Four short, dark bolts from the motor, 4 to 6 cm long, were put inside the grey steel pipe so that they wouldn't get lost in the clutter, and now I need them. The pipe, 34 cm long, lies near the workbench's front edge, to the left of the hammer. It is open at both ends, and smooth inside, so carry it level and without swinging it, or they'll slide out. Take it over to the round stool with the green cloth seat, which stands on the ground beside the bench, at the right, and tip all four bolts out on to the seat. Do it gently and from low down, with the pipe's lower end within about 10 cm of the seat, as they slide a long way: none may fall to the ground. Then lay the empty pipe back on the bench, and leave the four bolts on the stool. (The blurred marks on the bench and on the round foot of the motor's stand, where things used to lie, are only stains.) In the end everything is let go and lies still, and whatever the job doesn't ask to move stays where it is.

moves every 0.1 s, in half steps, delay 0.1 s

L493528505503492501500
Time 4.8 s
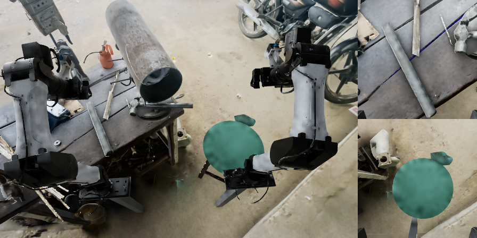C558 R577640377494589544600503507095 L401641365498590544600500505095

L489558509507484501500
L485562511510482502500
L480554519518478506500
L476546532525476507500
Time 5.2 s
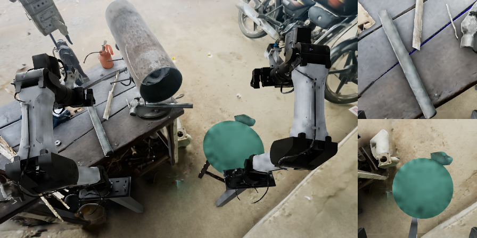C558 R577640377494589544600503507095 L400654363496591542599499511095

L475556532525472509500
L473560535525472509500
L471558538527470508500
L470554541527470508500
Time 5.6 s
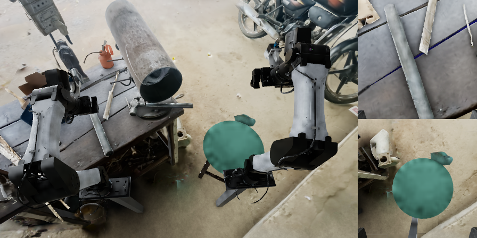C558 R577640377494589544600503507095 L398670364488589545597501525095

L470554541530470509500
L471550540530472509500
L472542538528474510500
L474522537527476508500
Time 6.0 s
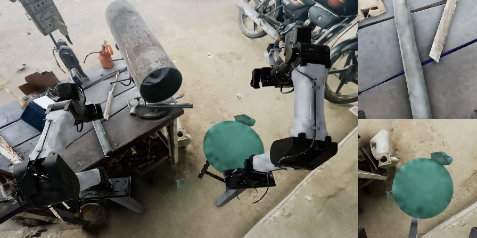C558 R577640377494589544600503507095 L395682365481586547594501535095

L477512538525480509500
L479510533522482506500
L483514527518484506500
L485514521513486505500
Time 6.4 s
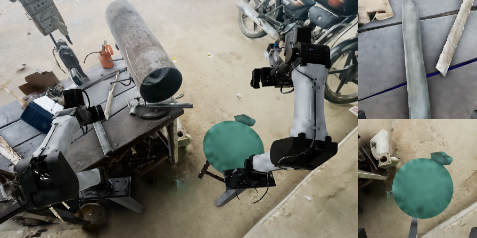C558 R577640377494589544600503507095 L393687368475582552590500543095

L487510521510490504500
L488506518510490504500
L489508515510492504500
L490510513509492505500
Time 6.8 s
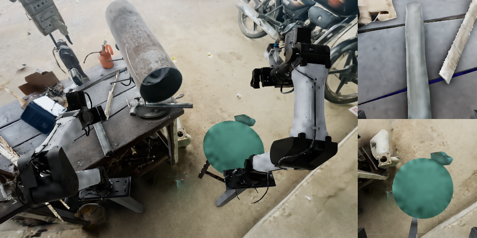C558 R577640377494589544600503507095 L392690369473580553589500546095

L490512513508492503500
L493504514508492503500
L494498511508494503500
L496494510506496504500
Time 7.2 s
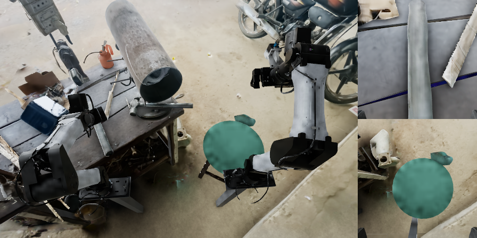C558 R577640377494589544600503507095 L392692370471580553588500548095

L495494509505496502500
L496494506
L496494506
L496496506
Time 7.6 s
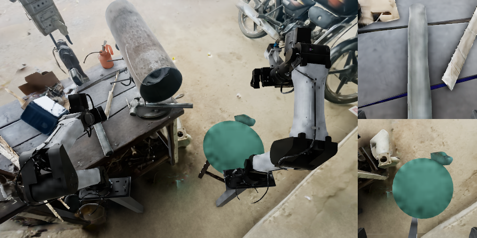C558 R577640377494589544600503507095 L391691370470579554587499549095

L498498505
hold
hold
hold
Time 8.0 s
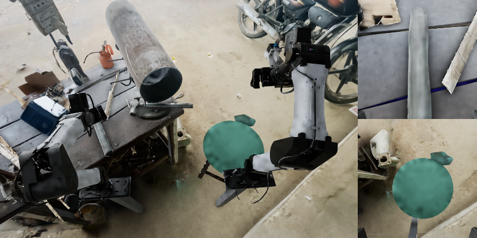C558 R577640377494589544600503507095 L391691371469578554587499550095

hold
L503530497498502501490
L505560496498502501490
L505564496498502501494
L503566501501500502489
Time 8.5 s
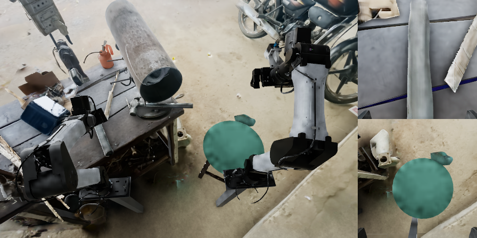C558 R577640377494589544600503507095 L392700369470580551587501549085

L498558512508500503490
L497554514510500502495
L498542512509500501489
L497518519512500502489
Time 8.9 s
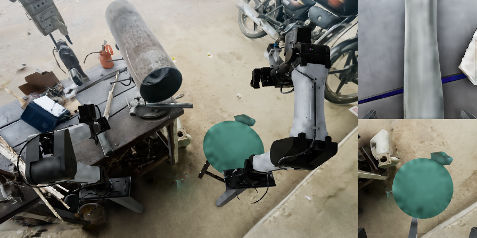C558 R577640377494589544600503507095 L392711367470581550587502549071

L496500521512500502460
L497496514509500501460
L499496507504500500460
L497498503504500500464
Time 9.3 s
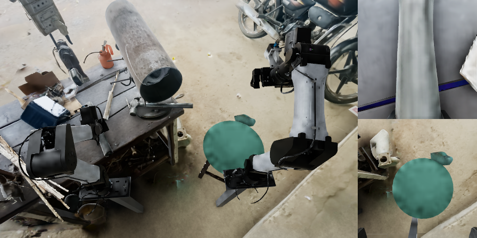C558 R577640377494589544600503507095 L392712369470579553587500549037

L498496505504500500464
L498496505504500500464
L498482505
L497468503
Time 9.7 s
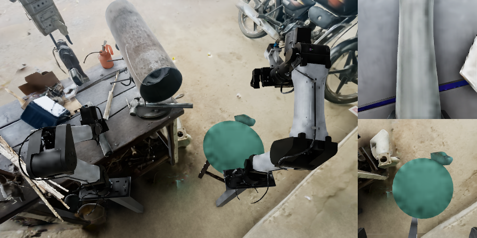C558 R577640377494589544600503507095 L392712369470579553587500549037

L499438503
L498408505
L497414514505500502490
L494426526512500502490
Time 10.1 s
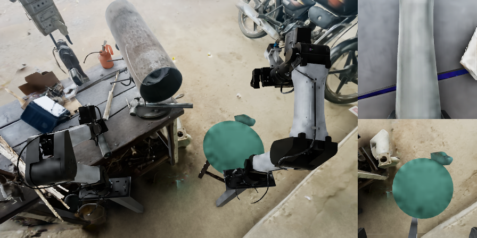C558 R577640377494589544600503507095 L393706367470581550587502549037

L493450525512500502490
L495462519510500502490
L496458526512500503490
L493454531517500504490
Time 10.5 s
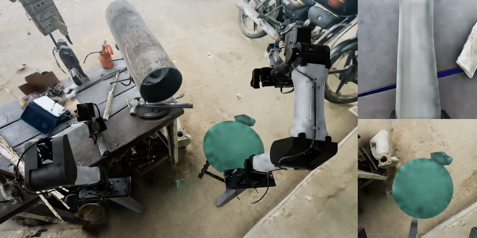C558 R577640377494589544600503507095 L393706366471583548587502549037

L492454532517500504490
L492460527515500505490
L495474519510500502490
L498490510
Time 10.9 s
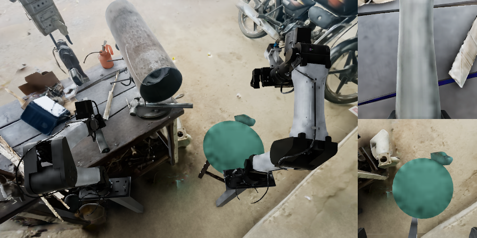C558 R577640377494589544600503507095 L392701369470579553587500549037

hold
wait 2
L506496500
L516492497502502499490
L541478489501504497490
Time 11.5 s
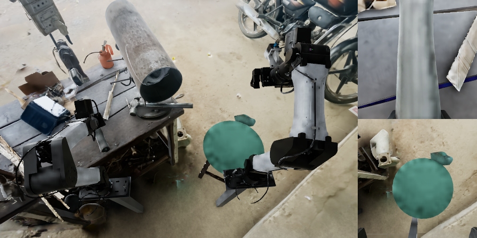C558 R577640377494589544600503507095 L393700370470578554587500549037

L561464481501506497490
L568464471498506496490
L566466461496504495490
L561472455493502494490
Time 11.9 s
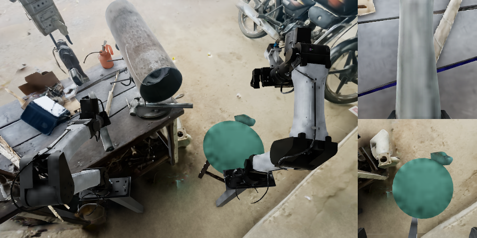C558 R577640377494589544600503507095 L404692370476576561591496542037

L561474448491502495490
L561476444491502495490
L560478442492502497490
L557480439490502498490
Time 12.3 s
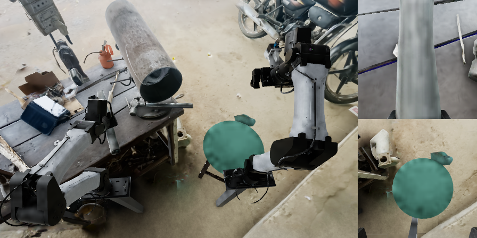C558 R577640377494589544600503507095 L417686364483575563593491535037

L554486438491502499490
L552488437491502499490
L549492436492502501490
L547498437493502503490
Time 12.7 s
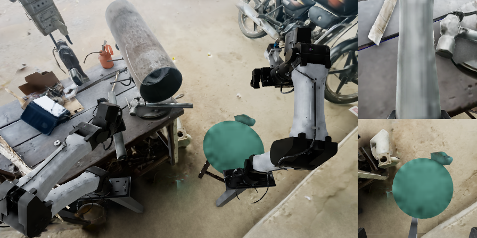C558 R577640377494589544600503507095 L430682357493576565596487526037

L546502439493502505490
L542506441494502507490
L540512444494504507490
L539518449497504508490
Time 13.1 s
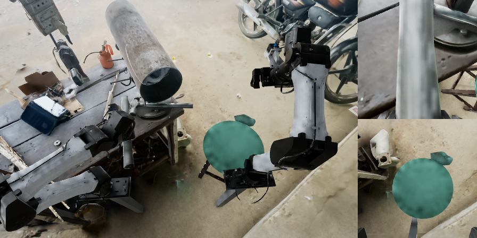C558 R577640377494589544600503507095 L443681348503577564597484515037

L537526454498506512490
L539534460499508513490
L537542465502508514490
L537546469504508514490
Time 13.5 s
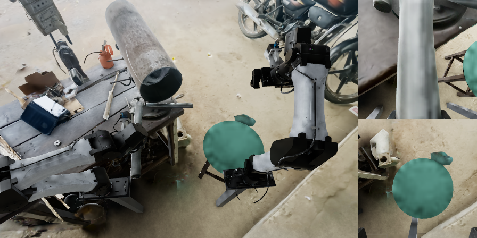C558 R577640377494589544600503507095 L455684340511578562598483504037

L537554476504512516490
L535562481504514516490
L534566483507514517490
L536570487507516517490
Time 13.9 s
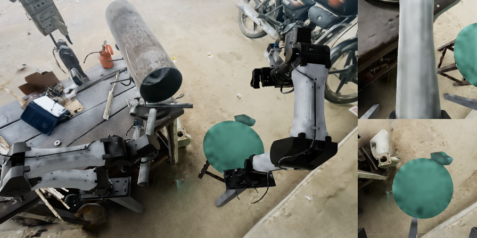C558 R577640377494589544600503507095 L466690336518578560598483493037

L539572490509520516490
L539572494509520516490
L540574496509524516490
L543576499509526516490
